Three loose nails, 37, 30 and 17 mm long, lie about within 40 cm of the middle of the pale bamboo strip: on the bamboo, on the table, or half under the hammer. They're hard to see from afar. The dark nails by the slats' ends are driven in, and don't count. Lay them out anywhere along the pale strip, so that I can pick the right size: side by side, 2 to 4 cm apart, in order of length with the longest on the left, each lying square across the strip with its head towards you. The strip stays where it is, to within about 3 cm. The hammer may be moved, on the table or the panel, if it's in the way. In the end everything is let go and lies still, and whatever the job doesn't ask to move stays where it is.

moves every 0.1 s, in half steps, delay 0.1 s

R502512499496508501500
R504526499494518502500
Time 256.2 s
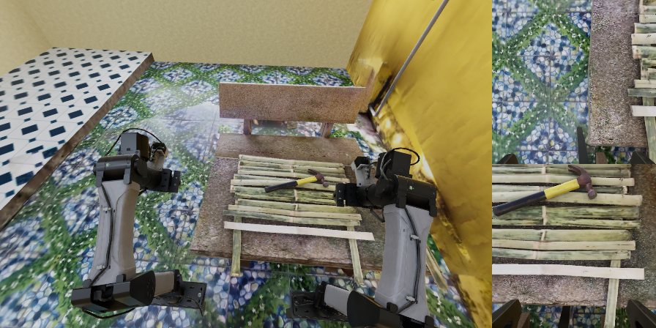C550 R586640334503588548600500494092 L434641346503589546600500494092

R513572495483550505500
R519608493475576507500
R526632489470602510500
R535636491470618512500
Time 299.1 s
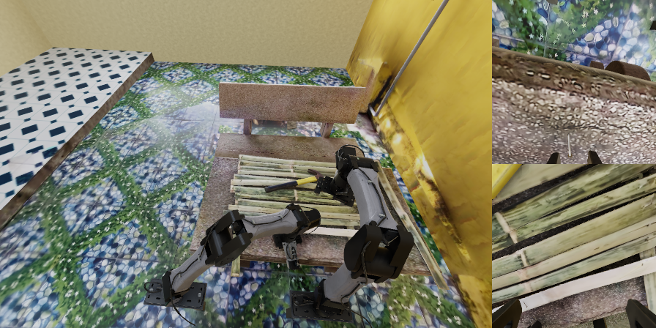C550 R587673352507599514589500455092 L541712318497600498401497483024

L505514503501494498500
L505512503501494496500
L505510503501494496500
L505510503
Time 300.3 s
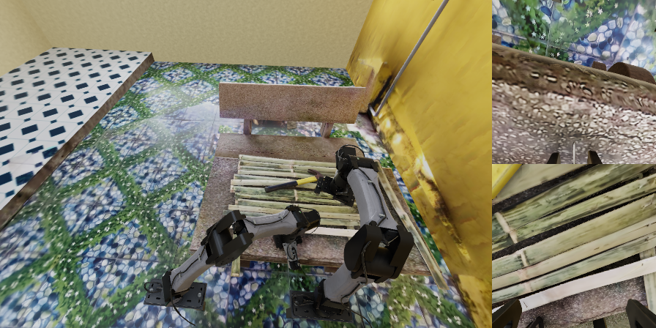C550 R587673352507599514589500455092 L542713318499600499402499481007

L498498501500500500493
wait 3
L498494501
L498488501
L498474501500478500500
L498458501500454500500
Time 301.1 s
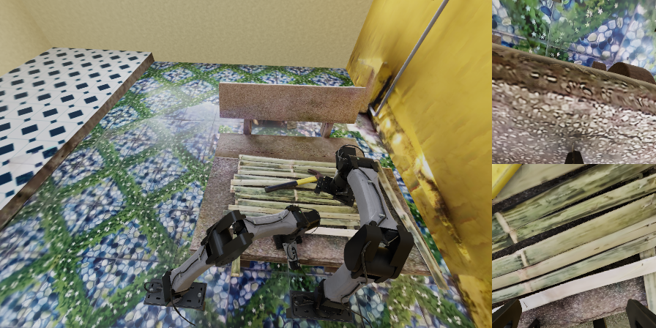C550 R587673352507599514589500455092 L542713318499600499402499479000

L497450505500418500500
L500444508502392499500
L497446511502374499500
L495446512500364500500
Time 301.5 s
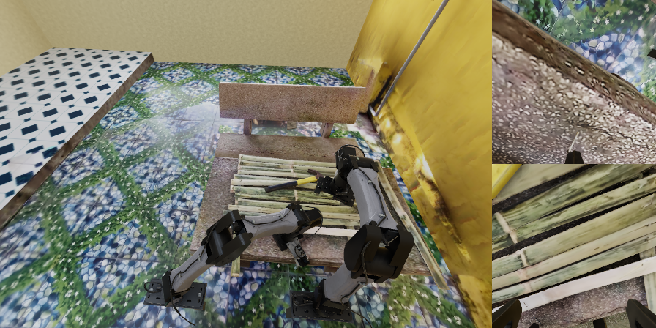C550 R587673352507599514589500455092 L542710318499600499416498446000

L492452517500358500500
L490454523500356500500
L487460530500354500500
L488464532502354499500
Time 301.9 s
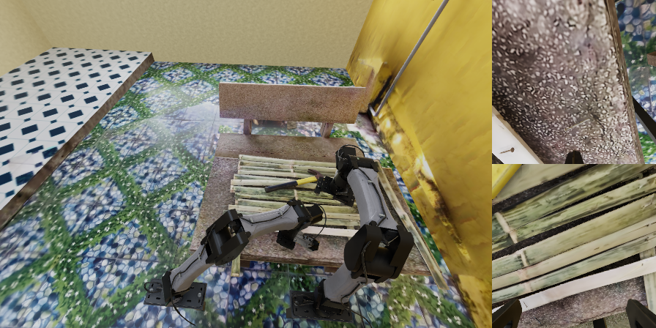C550 R587673352507599514589500455092 L542706320499600499467498406000

L490472534502354499500
L490478534502354499500
L493482535502354499500
L491488535500354500500
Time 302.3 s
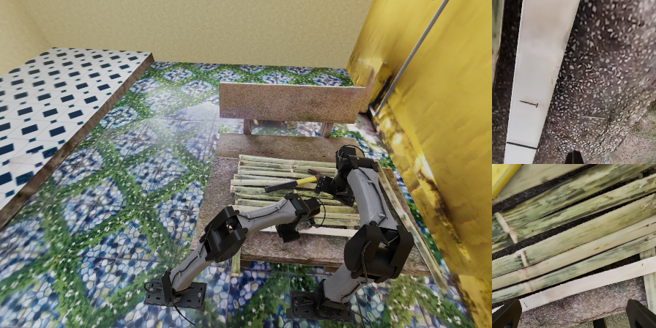C550 R587673352507599514589500455092 L540703324499600499543499410000

L491494537500354500500
L491498535500354500500
L493502535500366500500
L494504533502378499500
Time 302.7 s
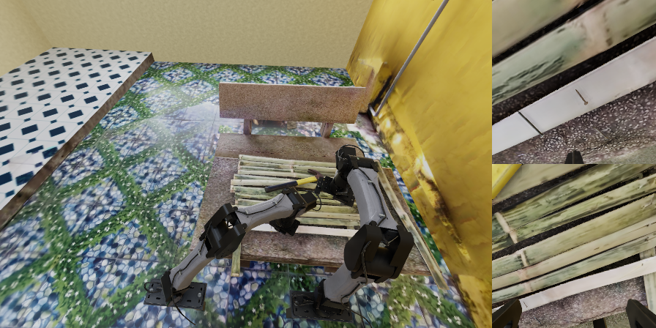C550 R587673352507599514589500455092 L539703329499600499591501458000

L497508528501416498500
L500512525501448498500
L503512520501472498500
L504514515501486498500
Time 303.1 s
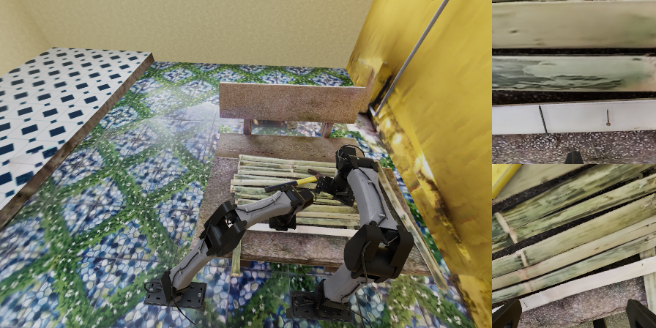C550 R587673352507599514589500455092 L538704331498600499599502489000

L505512513501492498500
L505508513501494498500
L505506511
L505506511
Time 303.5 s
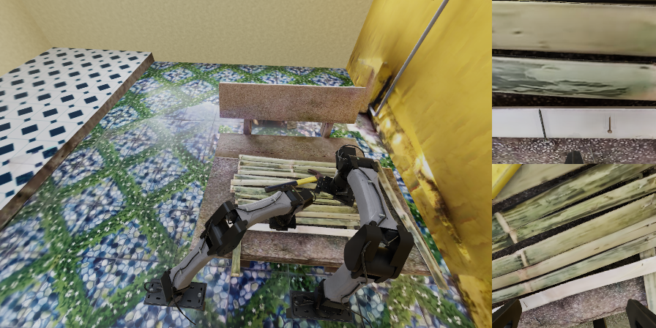C550 R587673352507599514589500455092 L538705331498600499600502492000

L505504511
L505502513
L505500511
L504500509
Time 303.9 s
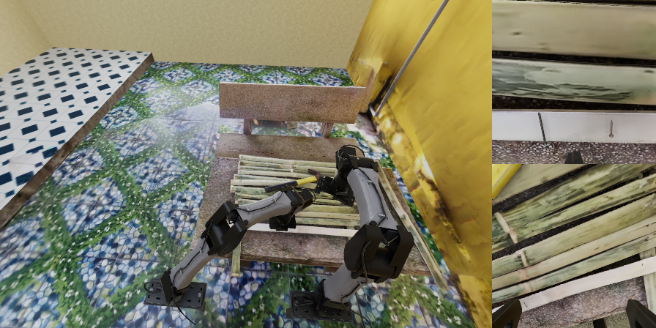C550 R587673352507599514589500455092 L538706332497600498600503493000

L506496507
L505496503
L505496503
L504496501
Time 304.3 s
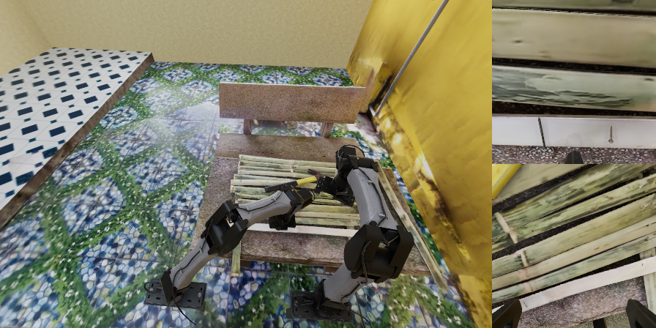C550 R587673352507599514589500455092 L538707333498600499600502494000

L502496501
hold
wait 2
L501488496
L500476494
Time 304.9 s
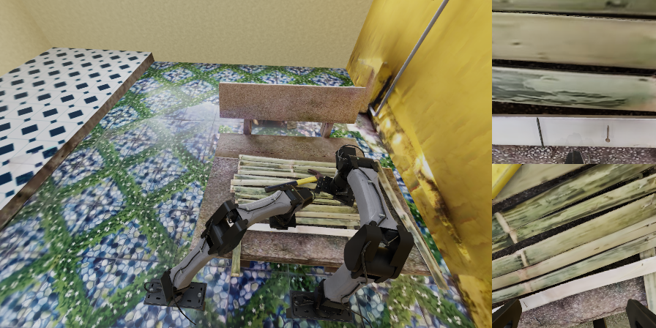C550 R587673352507599514589500455092 L539706333499600499600501494000

L502474485500534500500
L497476474499566502500
L493482465497598505500
L494480462499620504500
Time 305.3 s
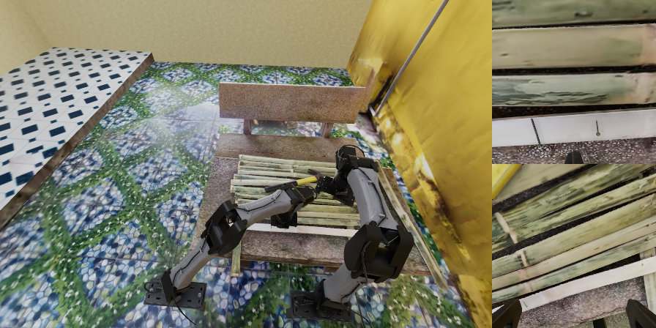C550 R587673352507599514589500455092 L540704334501600500597499475000

L497480455499632504514
L498480453499638504506
L498480451499640504500
L494480454499642504500
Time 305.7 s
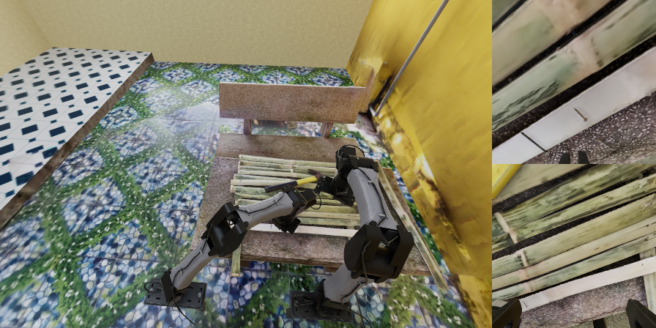C550 R587673352507599514589500455092 L542704330501600500566500424002

L492482454499642504506
L492482453499642504506
L492482454499642502506
L495482456501644502500
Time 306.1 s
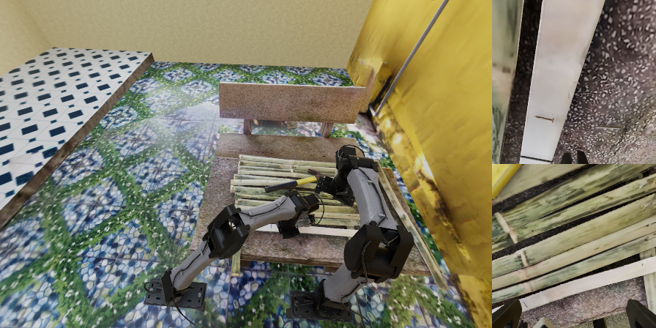C550 R587673352507599514589500455092 L542705327499600499515499401007

L495482458500644500505
L498482461501644498500
L504482468500644494500
L508482473502642491500
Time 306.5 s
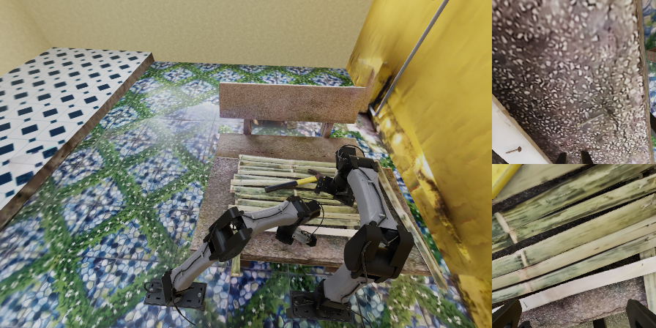C550 R587673352507599514589500455092 L541708322496600497445495417012

L509484477502642491505
L506488476502644491505
L505492478502608493506
L505496480502572493500
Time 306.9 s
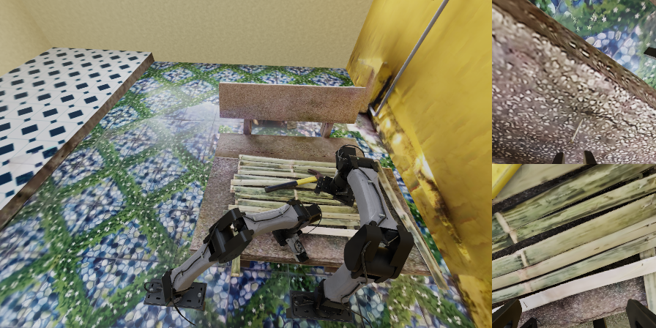C550 R587673352507599514589500455092 L541711321496600497410495458018

L506490484502542493500
L504488484502526493500
L502484485503518495500
L500482484501512498500
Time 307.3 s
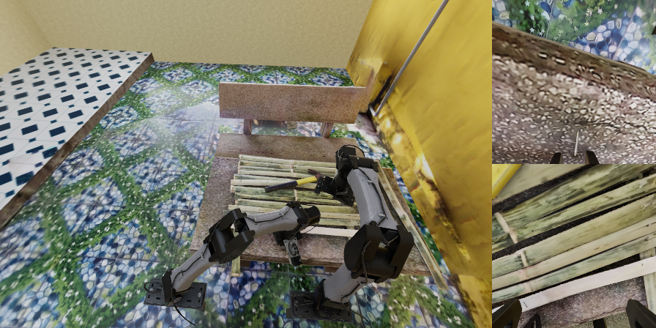C550 R587673352507599514589500455092 L542714321497600498403497476020

L500478484501510498500
L500478484501510498500
L500478484501510498500
L500478484501510498500
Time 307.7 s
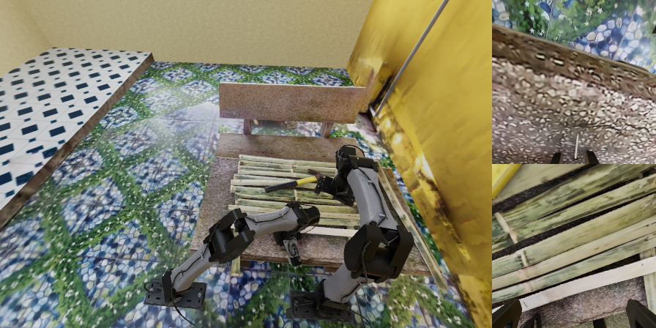C550 R587673352507599514589500455092 L542714321497600498403497477020

L498478484501508498500
L497480490501506498500
L499486496
L498496501
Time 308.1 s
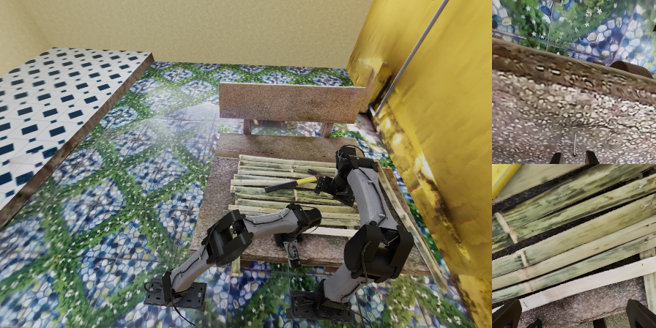C550 R587673352507599514589500455092 L542711319499600499402499481020

L496504501
L496504499
L496504499
L496504499
L496504499
L498504501
L498502501
hold
L498506501
L497508503
L497514503500502500500
L499520504
L502522506499504498500
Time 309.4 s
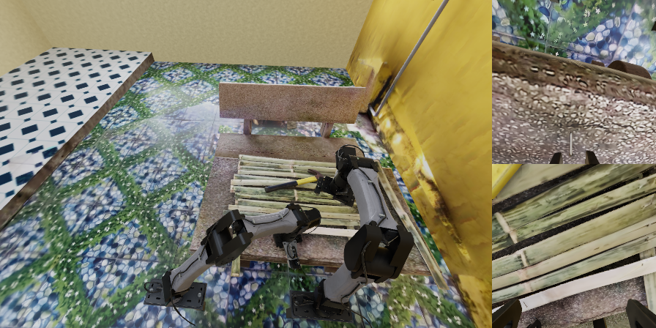C550 R587673352507599514589500455092 L541712319498600498402497482020

L508520508
L508518508
L508518506
L506516507
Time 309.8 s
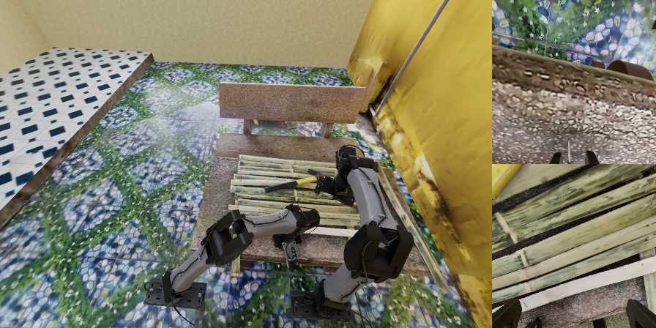C550 R587673352507599514589500455092 L541713319498600499401498483020

L503516505
L504514507
L503514505
L503512505
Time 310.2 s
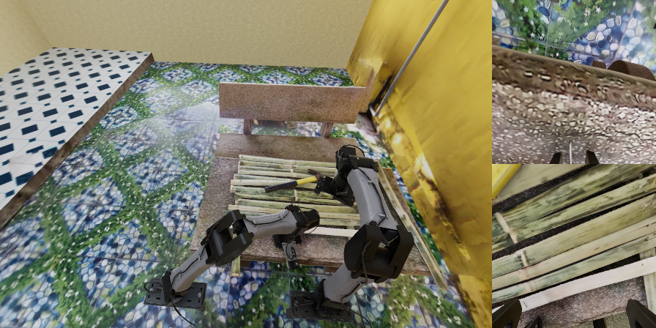C550 R587673352507599514589500455092 L542714319499600499401499484020

L501512502
L500510500
L498510501
L498510501
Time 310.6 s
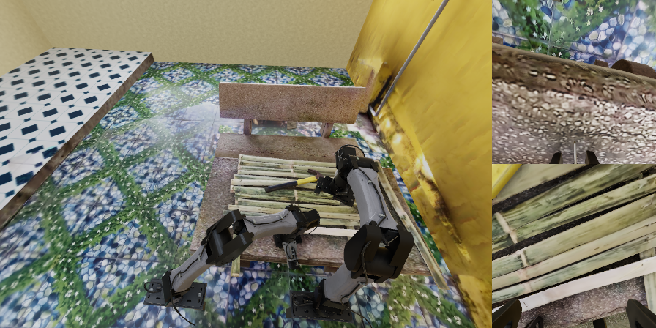C550 R587673352507599514589500455092 L542714319500600499401500484020

L496510501
L498508501
L498508501
L498508501
L498508501
L498508501
L498506501
L498506501
L498506501
L498506501
L498506501
L498506501501502502479
L498506501501502502479
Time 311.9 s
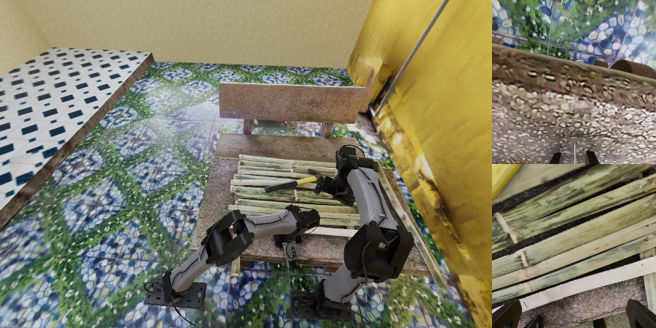C550 R587673352507599514589500455092 L542714319499600499401499484013

L502506501500500500494
L509506502
L509506502
L509506502
L509500502
L509494502
L509480504501476498499
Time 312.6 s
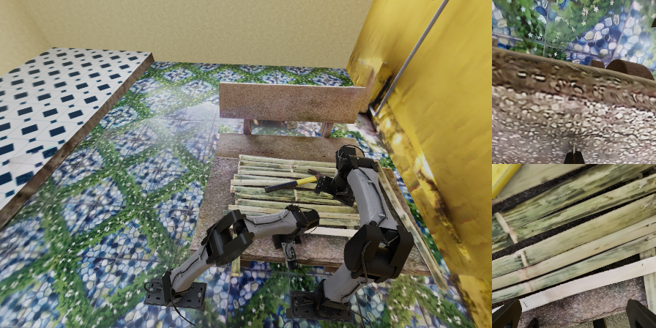C550 R587673352507599514589500455092 L541714319497600499401497484001

L507464504501452496499
L508454506503416495499
L504444507503388497499
L499438511501368498499
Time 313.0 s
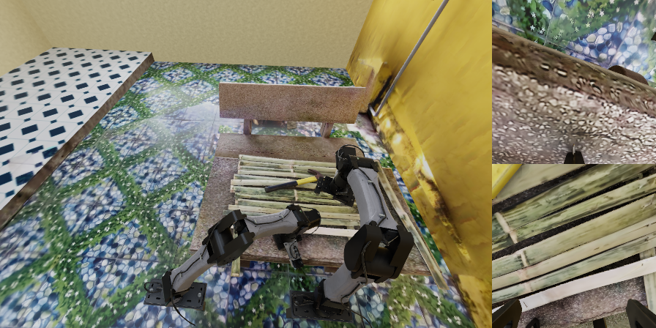C550 R587673352507599514589500455092 L542713319498600499407498463001

L493438512501358498499
L486444516500352500499
L486444518500350500499
L490446523501350498499
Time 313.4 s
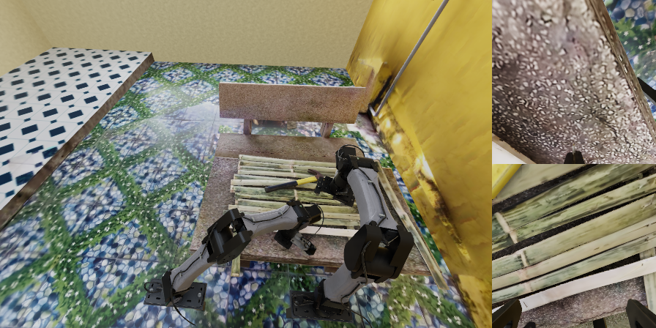C550 R587673352507599514589500455092 L542709322498600499448498415001

L488454524501350498499
L486462526500350500499
L489464528499350498499
L491468529501348498499
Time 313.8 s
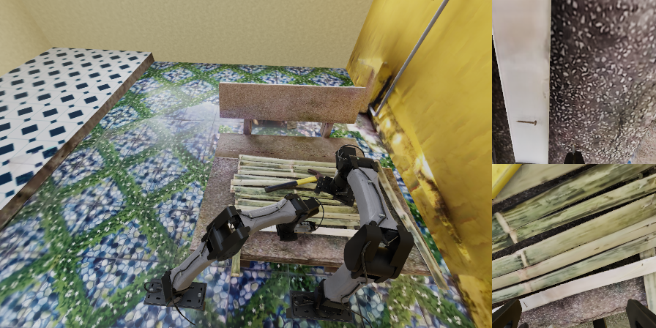C550 R587673352507599514589500455092 L541706326498600499515500401001

L489470528501350498499
L492472527501350496499
L494474526503350495499
L494480526503360495499
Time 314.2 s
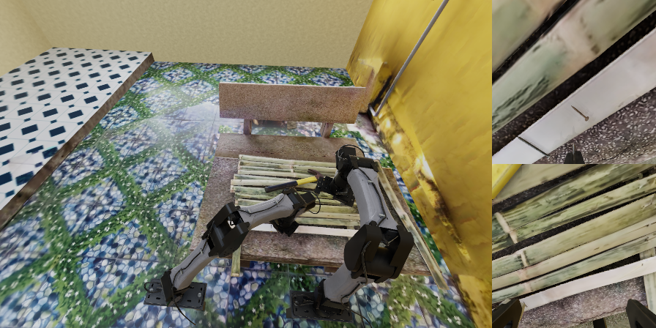C550 R587673352507599514589500455092 L539707331497600499581502442001

L498484525503372495499
L501488520503410495499
L506490515502444493499
L511486510504470491499
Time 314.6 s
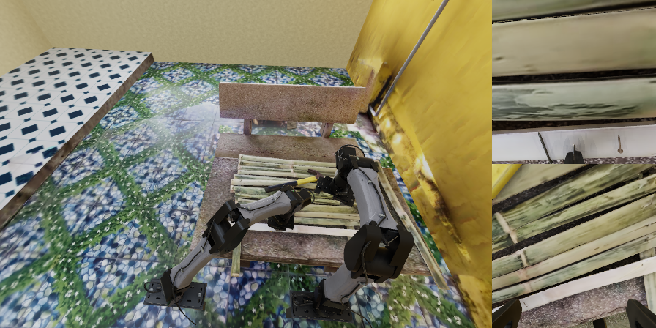C550 R587673352507599514589500455092 L537709333495600498598504483001

L514482507504482491499
L512482505504488491499
L509482504502492493499
L507482502502492493499
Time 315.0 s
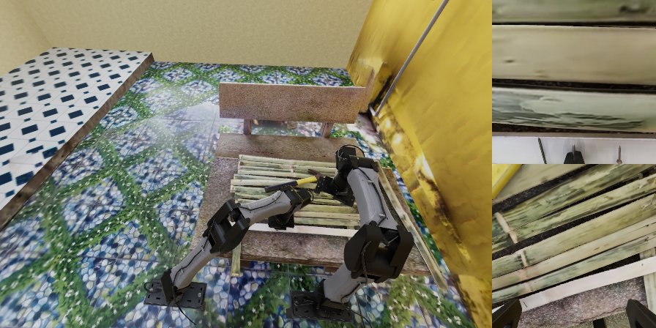C550 R587673352507599514589500455092 L537710334496600498599504491001

L507482502502494493499
L507482502502494493499
L507482502502494493499
L507482502502494493499
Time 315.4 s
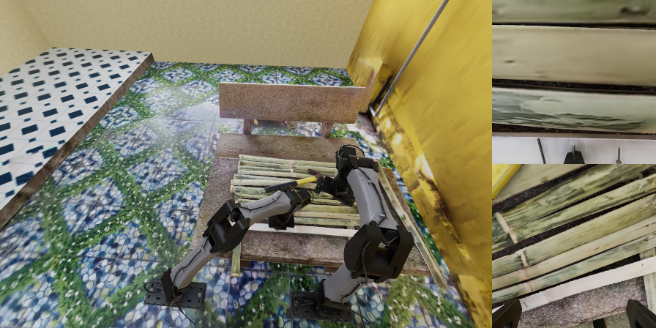C550 R587673352507599514589500455092 L537710334496600498600504492001

L507482502502496493499
L507482502502498493499
L507484502502500493499
L507484502503500495499
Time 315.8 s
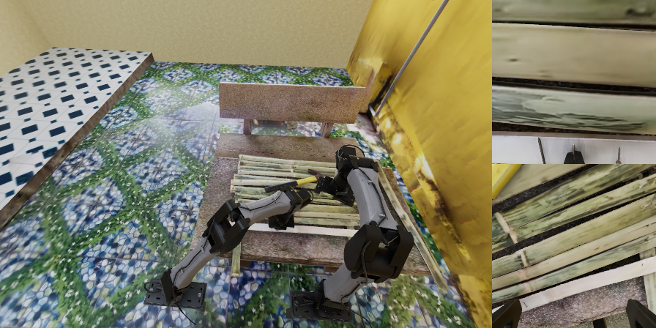C550 R587673352507599514589500455092 L537710334496600499600504494001

L505484503
L505484503
L502484501
L500486500
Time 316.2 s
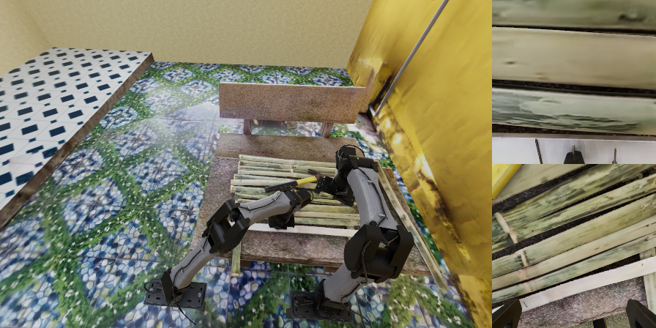C550 R587673352507599514589500455092 L538710335498600499600502494001

L500488500
L498494499
hold
hold
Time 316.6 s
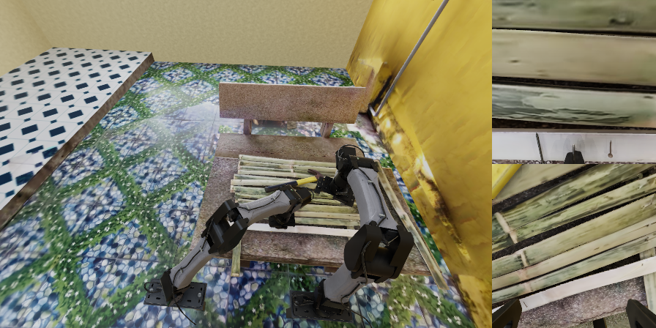C550 R587673352507599514589500455092 L538708335499600500600501494001

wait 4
L499500496
L499502496
L501504496
L502506493
L504506493
L502506493
L502508493
L503508495
L503506495
L503506495
L501506496
L501506496
L501506498
L501506498
L501506498
L501506498
L501506498
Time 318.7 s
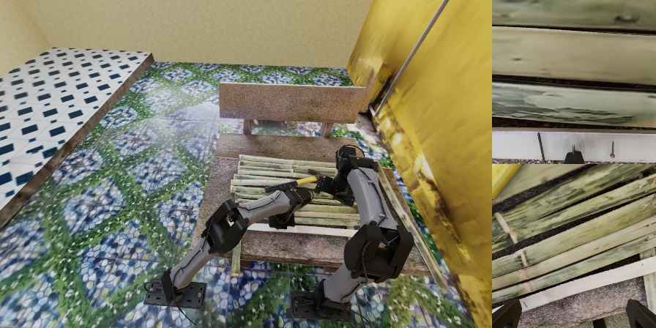C550 R587673352507599514589500455092 L538708335498600500600502494001

L504504499
L504502499
L504502499
hold
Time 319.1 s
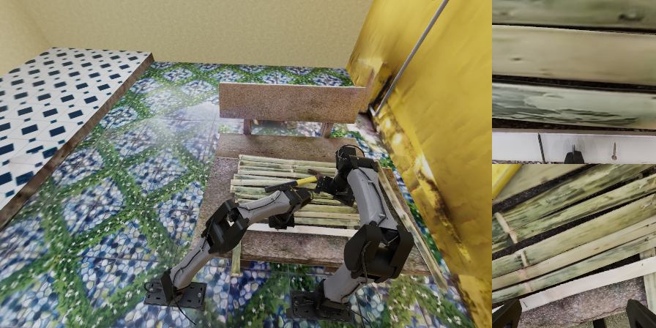C550 R587673352507599514589500455092 L538709335498600500600502494001

hold
L500502500500500500519
L500502500500500500519
L498502501500500500514
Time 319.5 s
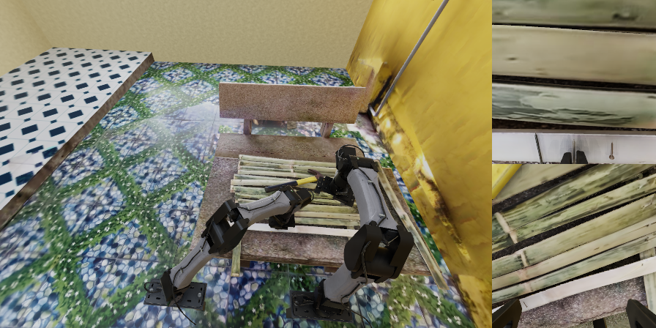C550 R587673352507599514589500455092 L538709334499600500600501494012

L500500500
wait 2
L500488500
L500476500
L500440492
L498404484
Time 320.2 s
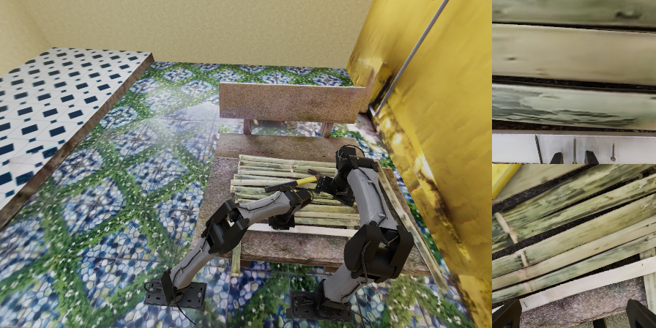C550 R587673352507599514589500455092 L538709334499600500600501494019

L494392469
L485396452
L478424454495500505500
L479450466495498505500
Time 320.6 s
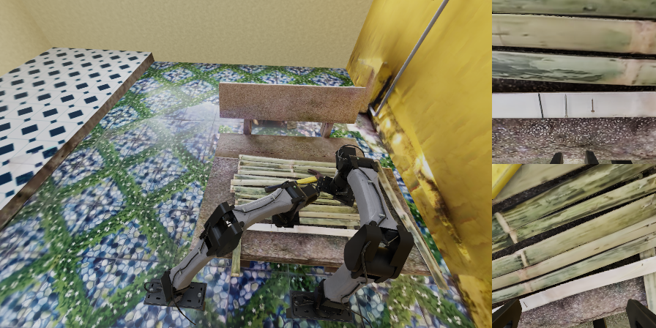C550 R587673352507599514589500455092 L540694330501600501600499493019

L481472482495498505540
L483480492497498505540
L488482495499498502540
L491482496499498502533
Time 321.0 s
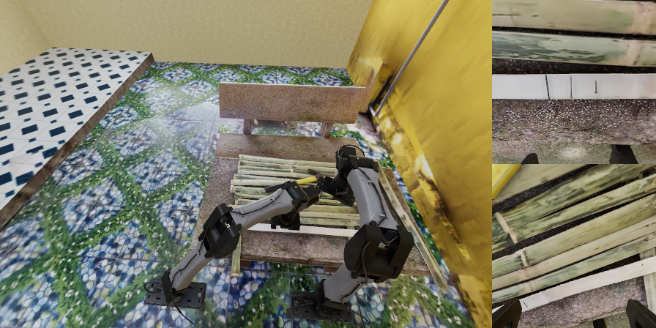C550 R587673352507599514589500455092 L539693328499600500600501494064

L493482496501498502522
L493482496501500502506
L493484498
L495488497
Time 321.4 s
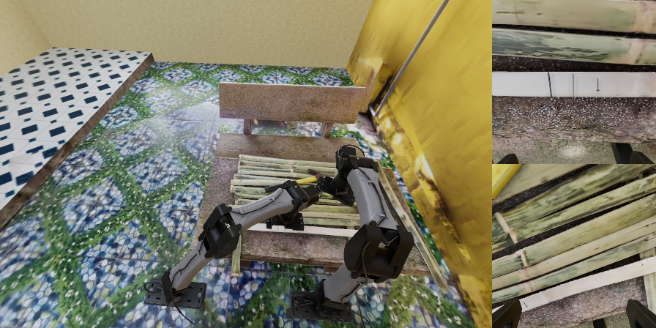C550 R587673352507599514589500455092 L538692328499600500600501494091

L498490499
L499494498
hold
hold
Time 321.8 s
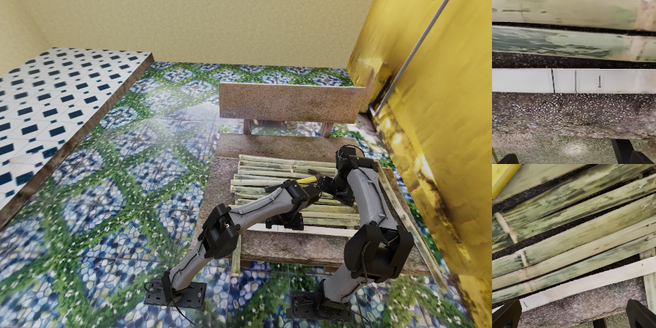C550 R587673352507599514589500455092 L538691328498600500600502494091

hold
hold
hold
hold
